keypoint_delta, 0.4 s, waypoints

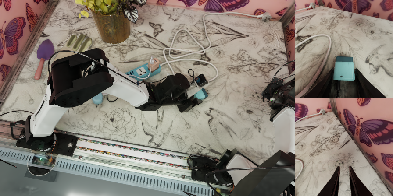R 442 580 311, 46 65 60, 79 0 -61, 24. L 189 688 338, 80 53 29, 35 0 -94, 53. Camera 700, 0 90 43, 100 0 0

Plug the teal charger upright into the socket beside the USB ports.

R500500500496500503504500497 L499499501487500535518500456
